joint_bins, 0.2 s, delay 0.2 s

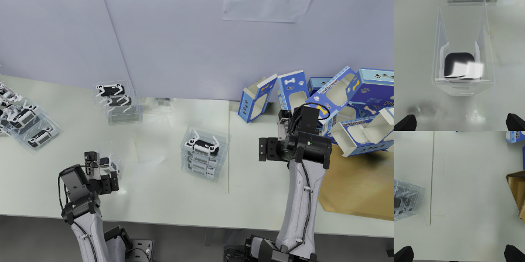R joints -12 76 97 -84 -6 -11, 275 -267 294, 46 3 -89, 1 -100 -2, 91. L joints 32 40 36 -41 15 17, 218 322 151, 70 14 -70, 18 -98 -2, 91. Camera -102 -45 960, 55 4 -84, 6 -100 -1

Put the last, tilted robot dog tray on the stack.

128 128 128 128 128 128 255 120 144 120 156 121 121 254
